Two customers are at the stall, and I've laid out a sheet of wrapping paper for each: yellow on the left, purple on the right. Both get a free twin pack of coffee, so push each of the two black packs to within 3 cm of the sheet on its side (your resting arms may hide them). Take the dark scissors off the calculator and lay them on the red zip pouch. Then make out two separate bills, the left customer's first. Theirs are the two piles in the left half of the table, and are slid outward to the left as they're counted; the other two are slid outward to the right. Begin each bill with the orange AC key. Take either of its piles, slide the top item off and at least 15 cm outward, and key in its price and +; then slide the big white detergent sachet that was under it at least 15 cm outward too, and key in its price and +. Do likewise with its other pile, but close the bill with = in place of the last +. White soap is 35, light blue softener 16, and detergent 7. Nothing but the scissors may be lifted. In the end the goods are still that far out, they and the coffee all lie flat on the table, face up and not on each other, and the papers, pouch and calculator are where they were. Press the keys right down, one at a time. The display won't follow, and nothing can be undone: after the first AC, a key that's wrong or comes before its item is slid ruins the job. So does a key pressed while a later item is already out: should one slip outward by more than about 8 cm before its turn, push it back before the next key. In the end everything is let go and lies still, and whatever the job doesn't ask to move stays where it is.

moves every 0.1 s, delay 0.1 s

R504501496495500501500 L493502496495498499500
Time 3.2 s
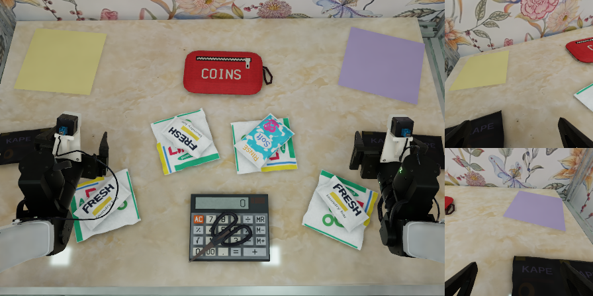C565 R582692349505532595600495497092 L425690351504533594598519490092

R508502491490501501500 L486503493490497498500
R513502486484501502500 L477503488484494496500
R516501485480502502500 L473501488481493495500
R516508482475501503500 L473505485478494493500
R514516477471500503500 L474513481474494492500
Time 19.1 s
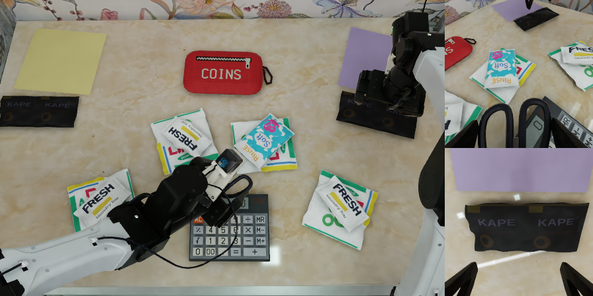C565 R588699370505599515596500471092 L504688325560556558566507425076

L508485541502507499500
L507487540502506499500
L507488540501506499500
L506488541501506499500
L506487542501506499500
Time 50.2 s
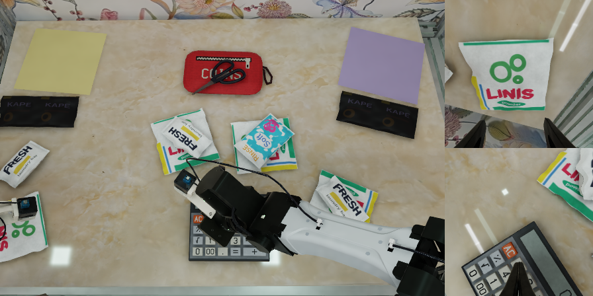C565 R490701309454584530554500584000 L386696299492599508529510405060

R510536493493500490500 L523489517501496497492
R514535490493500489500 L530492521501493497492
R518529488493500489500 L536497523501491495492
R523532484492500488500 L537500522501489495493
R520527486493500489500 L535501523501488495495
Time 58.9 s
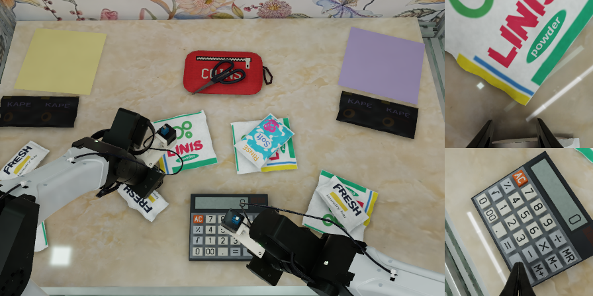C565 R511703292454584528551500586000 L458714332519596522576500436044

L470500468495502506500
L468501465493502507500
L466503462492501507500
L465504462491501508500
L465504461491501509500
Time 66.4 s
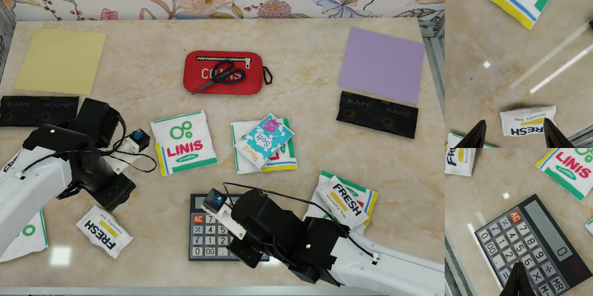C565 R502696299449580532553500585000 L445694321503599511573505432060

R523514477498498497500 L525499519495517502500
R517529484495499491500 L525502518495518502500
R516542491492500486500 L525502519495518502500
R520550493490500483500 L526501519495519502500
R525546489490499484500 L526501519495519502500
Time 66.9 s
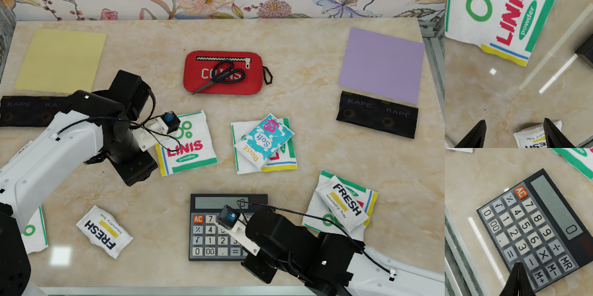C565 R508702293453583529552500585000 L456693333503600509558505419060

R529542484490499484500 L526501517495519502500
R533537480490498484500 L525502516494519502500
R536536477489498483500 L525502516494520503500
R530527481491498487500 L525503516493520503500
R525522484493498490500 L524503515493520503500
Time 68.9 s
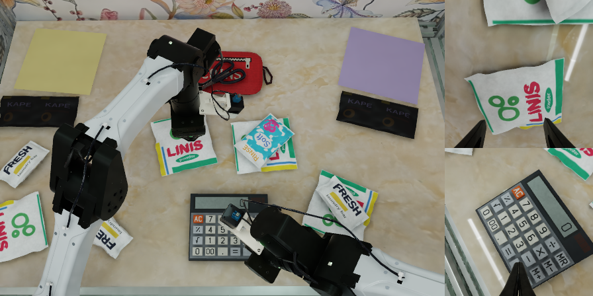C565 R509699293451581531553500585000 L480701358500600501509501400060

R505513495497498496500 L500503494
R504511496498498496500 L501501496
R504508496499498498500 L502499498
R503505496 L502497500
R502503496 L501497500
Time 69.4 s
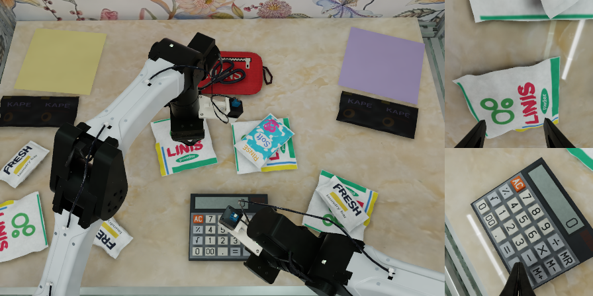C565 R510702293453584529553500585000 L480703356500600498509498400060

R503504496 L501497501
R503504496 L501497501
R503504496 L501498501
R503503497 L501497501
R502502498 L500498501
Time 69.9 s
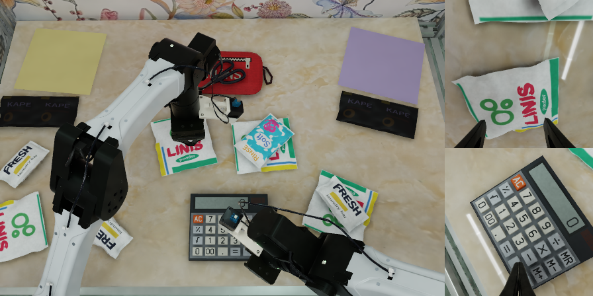C565 R510703293454584529552500585000 L480703356500600498508498400060

L500498501
L500498501
L500498501
L500498501
L500498501
L500498501
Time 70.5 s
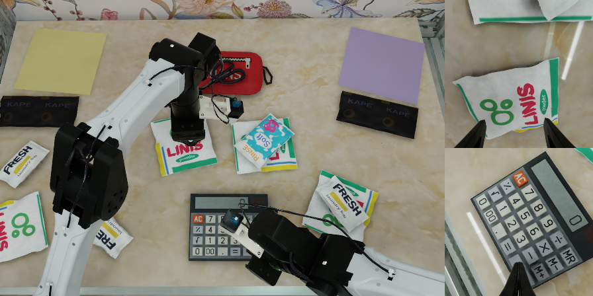C565 R511703292454584528551500586000 L480703356500600498508498400060

L500498501
L500498501
L500498501
L498511501500500501500
L497525501
L495532499
L493534498
L493528500
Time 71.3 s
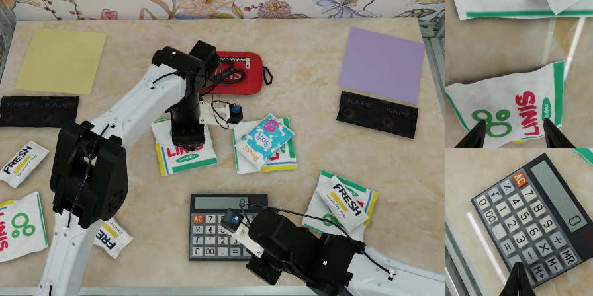C565 R511703292454584528551500586000 L480709355499600497508497400060

L493525500
L488520496
L483519492500499502500
L472519486498498503500
L461520482497497503500
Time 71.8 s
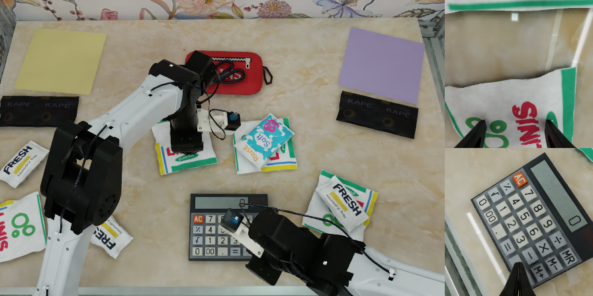C565 R511703292454584528551500586000 L479712354503600503507502400060

L451520482495495504500
L446521483494495505500
L447521485494495505500
L447521483494496505500
L447521482494497505500
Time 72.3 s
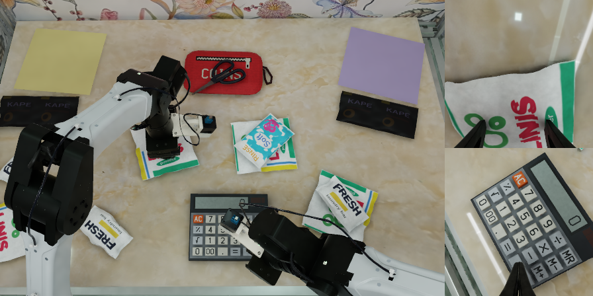C565 R511703292454584528551500586000 L466712352504600505512505401060

L446521481493497506500
L446521480493498506500
L446520480492499506500
R496492503 L445520478492500506500
R491484506 L445520478492501506500
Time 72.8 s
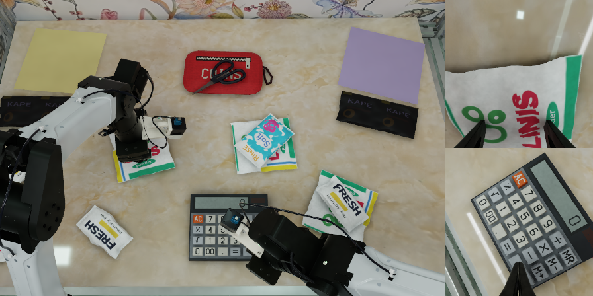C565 R511703292454584528552500586000 L450712350505600506516505401060

R483477512501501501500 L447520477492501506500
R476472518501501502500 L449518478493502505500
R473482521500502501500 L457517480493502505500
R473492522 L463515481494502504500
R472500522499501499500 L476501485495502504500
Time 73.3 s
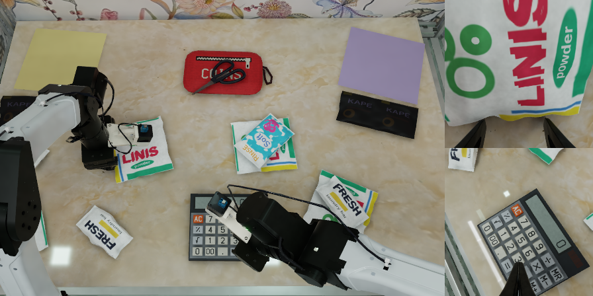C565 R503694299451581531553500585000 L432714346503600503517502401060

R470501523500501500500 L486486488496502503500
R468500524501501501500 L493470492497502503500
R466497525501501503500 L495462494497501502500
R473496520502501503500 L495468495497500502500
R483501512500501501500 L495475492499500502500
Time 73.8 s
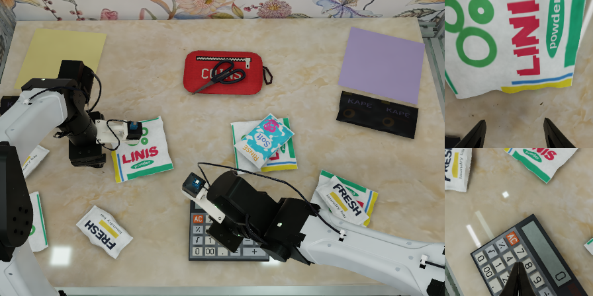C565 R492695307451582531554500584000 L429707346502600503515503401060

R492507505 L495483489499500502500
R495510503498500498500 L495484491501500502500
R496510502 L495486493
R496510502498500498500 L495490494501500502500
R496509502 L496493494
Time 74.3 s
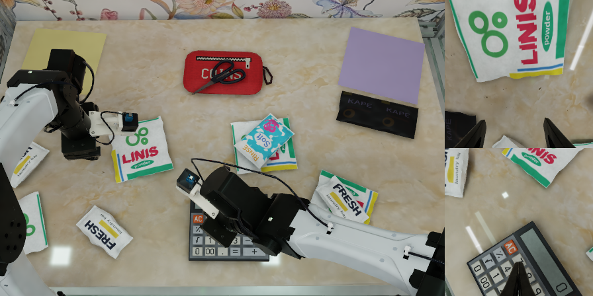C565 R490697308452582531554500584000 L429698346502600508515508401060

R496508502499500498500 L496493495500499502500
R496508502 L496493495501499502500
R496508501499500498500 L495492496
R496508501 L495493496501499502500
R496506501 L495498496
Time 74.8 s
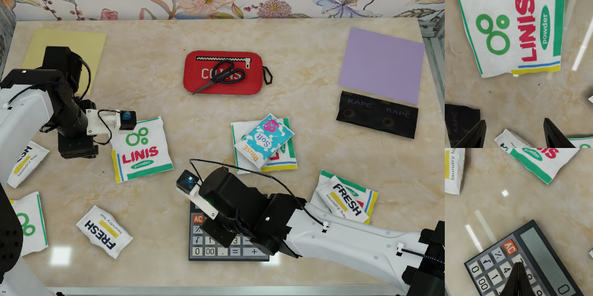C565 R491699308453583530554500584000 L429694346502599511515511402060

R496505501 L496501496
R495504501 L496503495498499502500
R495504501 L495503495498499502500
R495504501 L495503495498499502500
R496502501 L495503495498499502500
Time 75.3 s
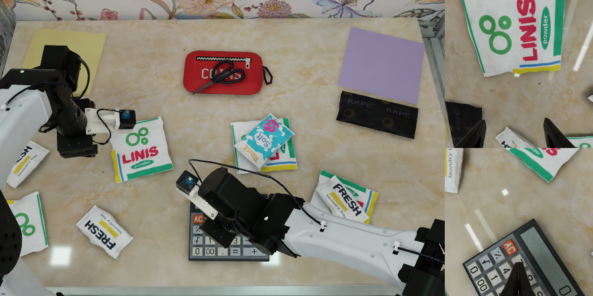C565 R491700308454584530554500584000 L429693346502599512515512402060

R497499502 L496503495
R498498501 L497503496
L498502496
L498501498
L499501498
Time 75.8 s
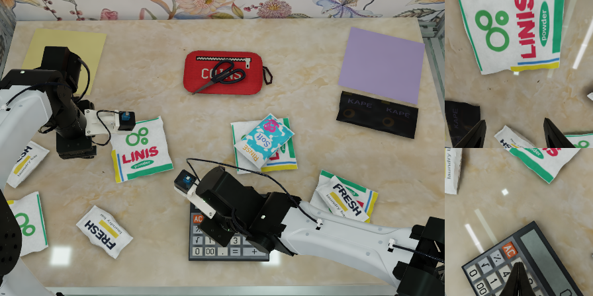C565 R490700309454584530554500584000 L428694345500599511515511402060

hold
hold
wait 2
L510500503499500500500
L519501505498501500500
L531501509497501500500
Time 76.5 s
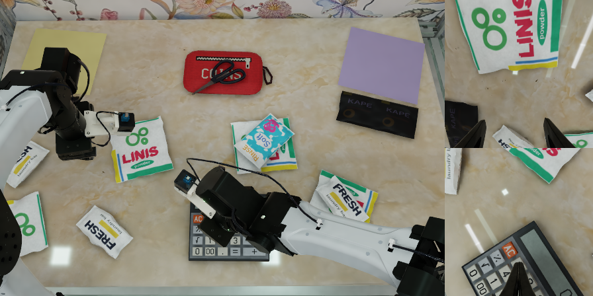C565 R490700309454584530555500584000 L428694344500600510515510402060

L540503514496501500500
L543507514494500500500
L542510511492499501500
L541510509492498501500
L539509509493498501500
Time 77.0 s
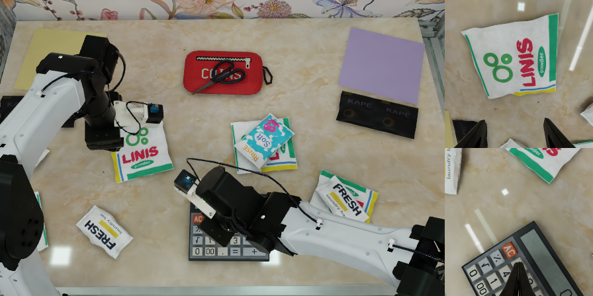C565 R490700309454584530555500584000 L443693349500600507512507401060

L528508505494498501500
L524510504494498501500
L521512502494498501500
L522513504495499501500
L521514503495499500500
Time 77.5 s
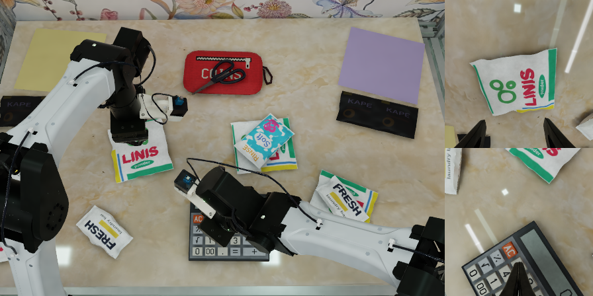C565 R490700309454584530555500584000 L453694352500600503512503401060

L516512501496500500500
L510513501497499500500
L507515501
L507518501
L508521501
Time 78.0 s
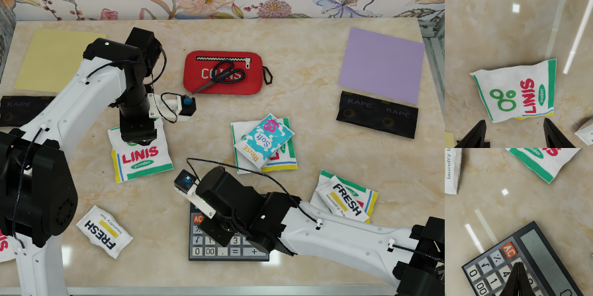C565 R490700309454584530555500584000 L456695353499600502513502401060

L508523500497500500500
L508524500497500500500
L508522501
L508518501
L507516501
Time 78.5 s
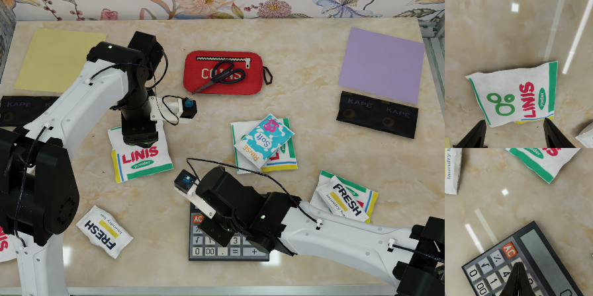C565 R490700309454584530555500584000 L457698353499600501513501401060

L507515500
L507515500
L507515500
L506513499
L504508500
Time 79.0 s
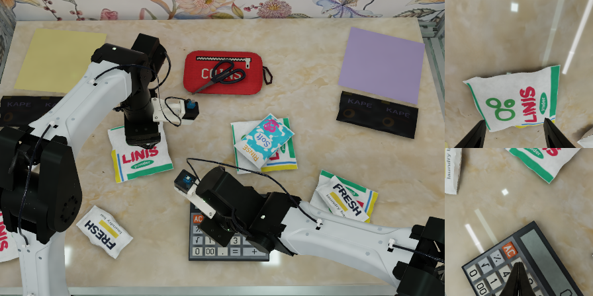C565 R490700309454584530555500584000 L458701353499600500513500401060

L502502500
hold
hold
hold
L499512500
L497526499
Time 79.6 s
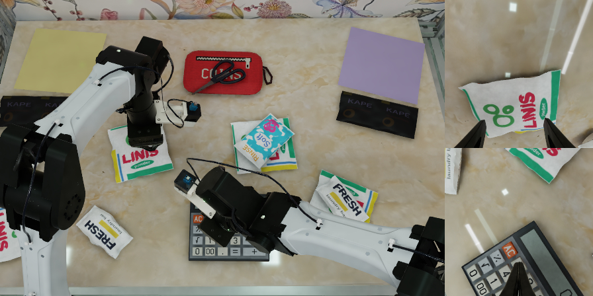C565 R490700309454584530555500584000 L458702353499600499513499401060

L496532499
L496531501
L495526503
L493523502
L489518497
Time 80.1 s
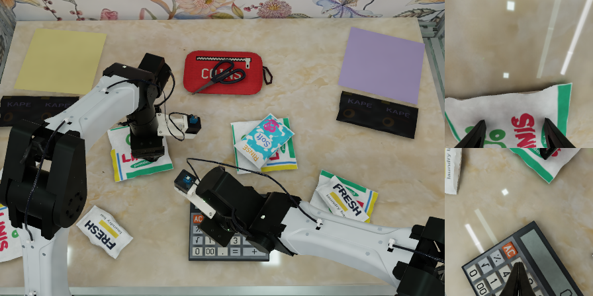C565 R490700309454584530555500584000 L458712351499600497513498401060

L484518493
L473518487499499500500
L462519481497497502500
L450519481496497504500
L441520479494497506500
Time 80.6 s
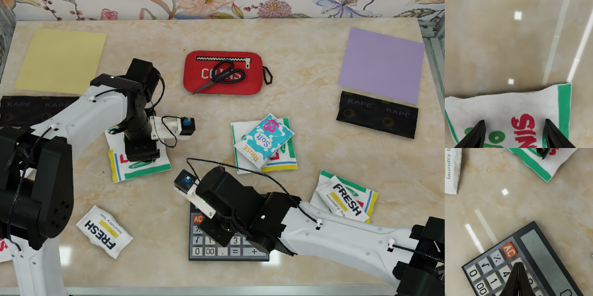C565 R490700309454584530555500584000 L455713350506600505514504401060

L438520477493499507500
L437520475492500508500
L443520474491501508500
L449520473490501509500
L461508474489501509500
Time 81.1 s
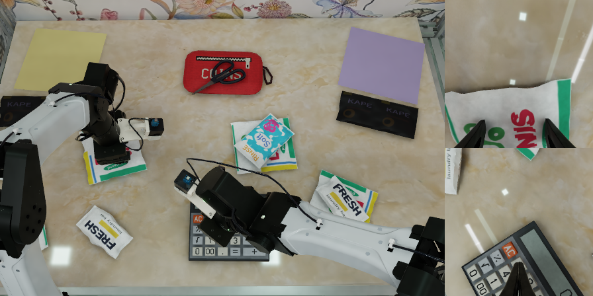C565 R490700309454584530555500584000 L440713350508599509517507402060

L470496475489501509500
L476482475489501509500
L480469477490501508500
L485451486500501506500
L490434499511501504500
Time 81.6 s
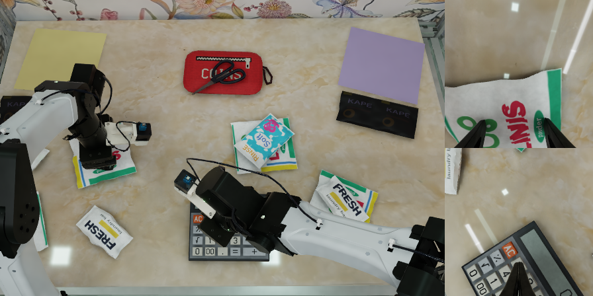C565 R490700309454584530555500584000 L433710345503600500517500402060

L492442504513501503500
L492459504510501503500
L493481502504501503500
L493492499501501503500
L493492499501501503500
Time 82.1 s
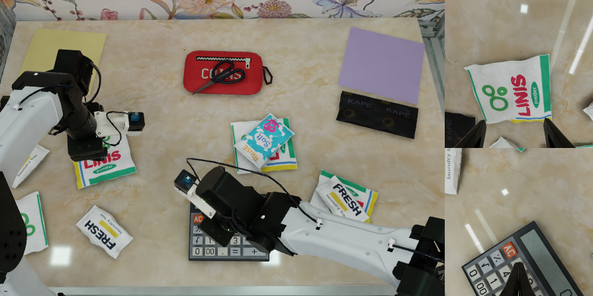C565 R490700309454584530555500584000 L433697345503600509517509402060

L493492501501501503500
L494492501
L495492502
L497494502
L499495501
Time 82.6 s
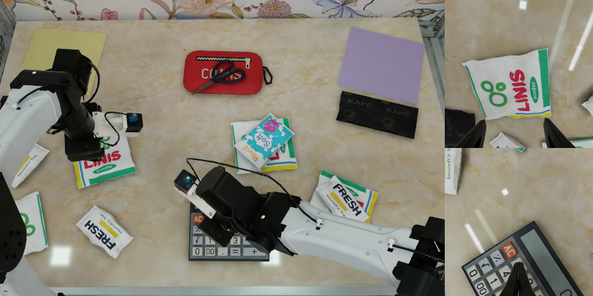C565 R490700309454584530555500584000 L431696344501600508516508402060

L500496501
L501496502
L501498501
hold
hold
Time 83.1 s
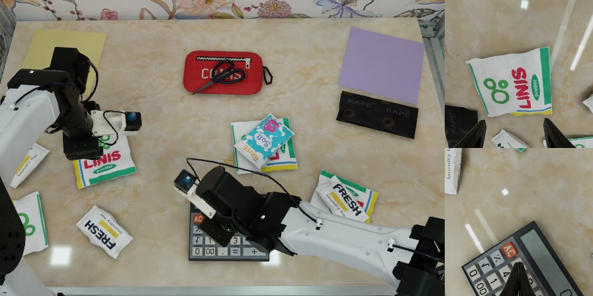C565 R490700309454584530555500584000 L431695345500600510516510402060

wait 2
R502513499497500496500
R504526497495500493500
R510535494493500490500
R514534491493500489500
R517528489493500490500
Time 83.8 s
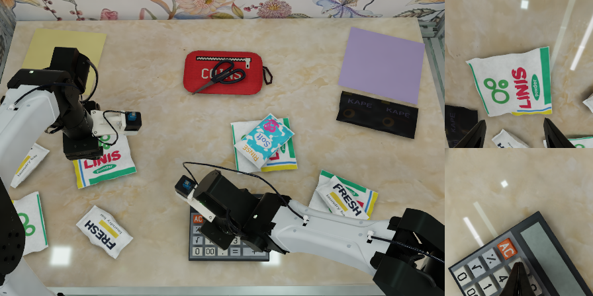C565 R491708308460588526555500584000 L431695345500600510516510402060

R523532485492500488500
R520527487493500489500
R517523488494500491500
R510510493497500495500
R503497498499500499500
R497486502502500503500
R495472503504500506500
R493457504506500510500
R492447505508500512500
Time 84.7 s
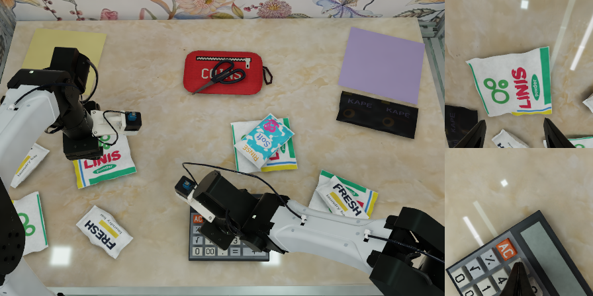C565 R491707308459587527555500584000 L431695345500600510516510402060

R502458492506498510500
R512476478503497506500
R521491466501495502500
R521496461501494502500
R520493462501494503500
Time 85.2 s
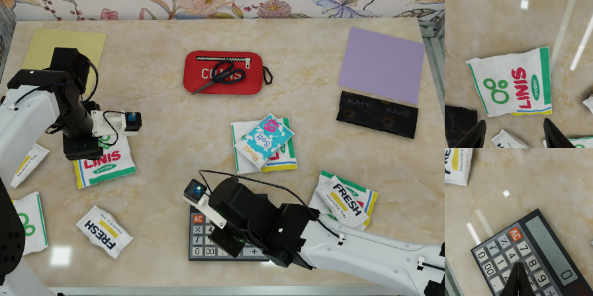C565 R495698302452582529552500585000 L431695345500600510516510402060

R520492464501495503500
R513502476499497499500
R508516486497499495500
R509530496495500490500
R513539499494500487500
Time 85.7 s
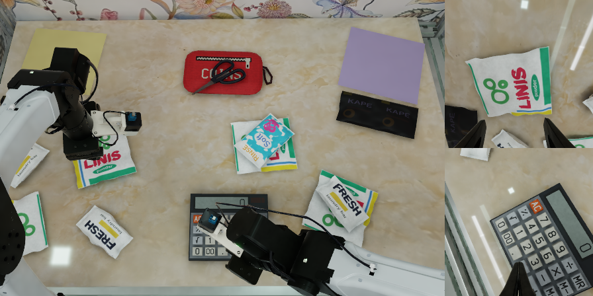C565 R501700292451584525547501588000 L431695345500600510516510402060

R518538496493500486500
R522533492493500487500
R526529489493500487500
R533531485492499485500
R528525487494499487500
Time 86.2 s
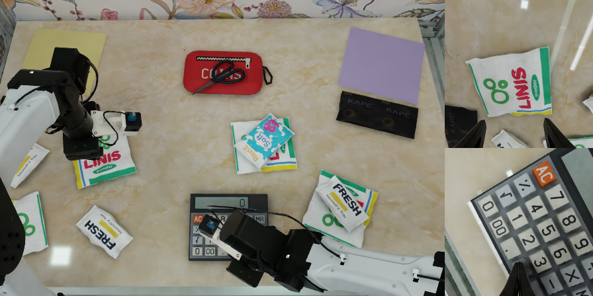C565 R504711291461590520547501588000 L431695345500600510516510402060

R524521489495499489500
R516511493497499493500
R510502496499499496500
R504494499501499500500
R498485503503499503500
R495471504505499508500
R492457505507499512500
R491450506508499515500
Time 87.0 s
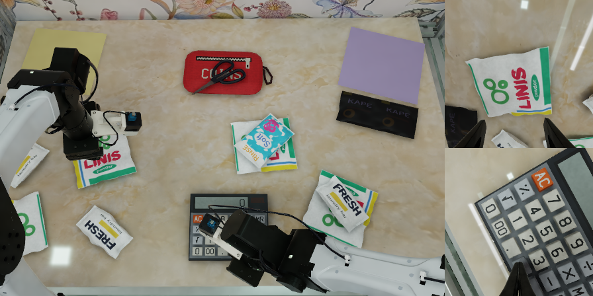C565 R503708291458588522547501588000 L431695345500600510516510402060

R499459505503507510540
R508471504498514504540
R516481504493521501528
R519483506492525500500
R522484507492527501500
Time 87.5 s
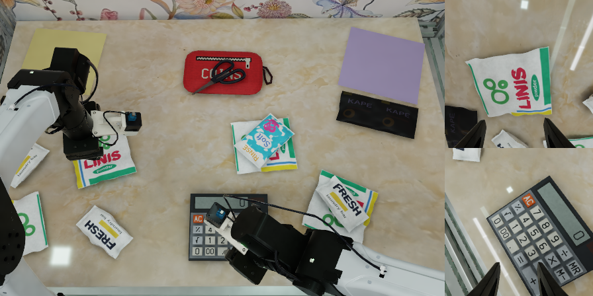C565 R504697292453584527557505582042 L431695345500600510516510402060

R523486508492528501500
R525488509492528501500
R525489510492528501500
R525489510493528501500
R524488509493528501500
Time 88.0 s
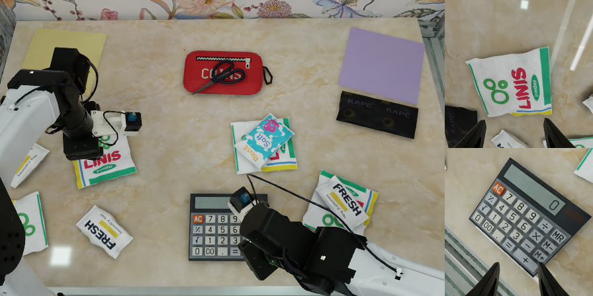C565 R512696293463588530579513560042 L431695345500600510516510402060

R524488508493528501500 L508498496501498497495
R524488508493528501500 L516496491502496495495
R525489508493528500500 L526495485503493491492
R526489508493528500500 L535495483504491489492
R526489508493528500500 L540497482504489487492
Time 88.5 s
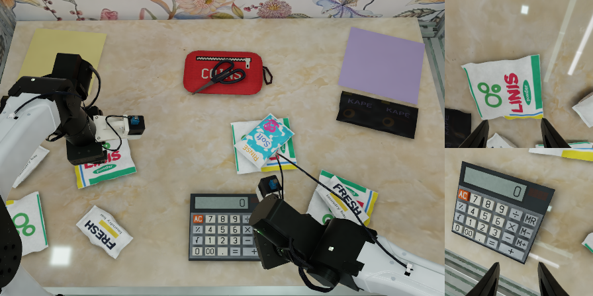C565 R521696295474592530594517530042 L435694341505599511520510402053

R526490507493528500500 L541499483504488487492
R526490507493527500500 L540500485504487486492
R526490506492527500500 L540499486505486486492
R526490505492527500500 L540499487505486486492
R525491504492526500500 L541498488505486486492
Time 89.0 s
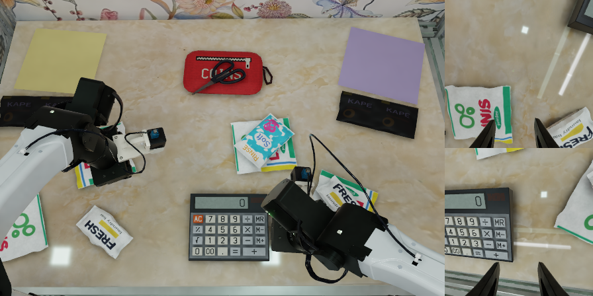C565 R530695298484595528598518495042 L450694330517597516532510406038

R525493502491526500500 L541498489505486485492
R525493502490526500500 L541498489505486485492
R525494501490525499500 L541497489505485485492
R524495501489525499500 L541496490505485485492
R524497500489525499500 L541495491506485485492
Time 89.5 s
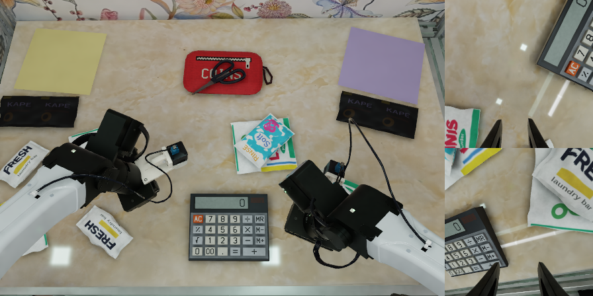C565 R539694301492597522591516461042 L465694321529593523544508411024

R524498499489525499500 L541496491506485485492
R524500498489525499500 L540496492506484485492
R523502498489525499500 L539495494506483486493
R520506499489525499500 L538496496507482486494
R517508498490524499500 L537497498507482486495
